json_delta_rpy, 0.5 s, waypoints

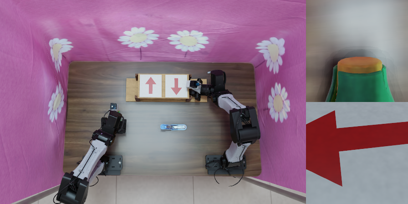R 370 -99 57, 15 92 -37, 99 -16 0, 21. L 209 245 22, 41 -4 -91, -9 -100 0, 75. Camera 82 57 1314, 17 0 -99, 0 -100 0

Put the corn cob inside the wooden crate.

{"right": {"position": {"x": 0.0, "y": -2.0, "z": -4.0}, "rotation": {"roll": -0.8, "pitch": 0.2, "yaw": -0.6}, "grip": 0.38}, "left": {"rotation": {"roll": 0.2, "pitch": 0.1, "yaw": 0.0}, "grip": 0.00}}
